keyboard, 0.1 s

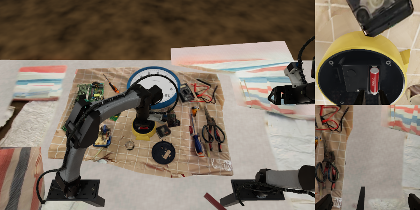R 481 563 418, 0 88 47, 100 -2 3, 93. L -62 812 436, -1 100 0, -5 0 -100, 18. Camera 876, 0 83 56, 100 -1 0

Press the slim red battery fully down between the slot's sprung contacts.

L> r3 x2
